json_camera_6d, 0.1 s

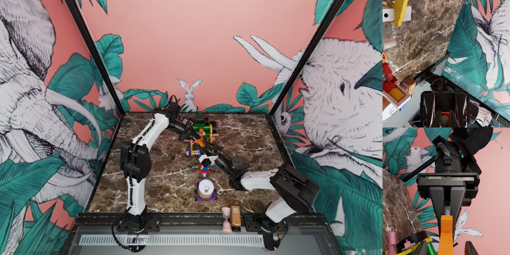R 54 84 762, -73 -64 24, 51 -74 -43, 36. L 35 51 795, 87 45 22, 50 -74 -44, 6. Camera 880, 2 -63 -77
{"right": {"position": [0.054, 0.084, 0.762], "rotation": [-0.455, 0.196, -0.869, 0.508, -0.745, -0.433], "gripper": 0.036}, "left": {"position": [0.035, 0.051, 0.795], "rotation": [0.033, -0.496, 0.868, 0.500, -0.743, -0.444], "gripper": 0.006}}

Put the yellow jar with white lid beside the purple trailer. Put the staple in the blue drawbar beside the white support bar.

{"right": {"position": [0.054, 0.084, 0.762], "rotation": [-0.455, 0.195, -0.869, 0.507, -0.745, -0.433], "gripper": 0.000}, "left": {"position": [0.035, 0.051, 0.795], "rotation": [0.033, -0.496, 0.868, 0.500, -0.744, -0.444], "gripper": 0.000}}
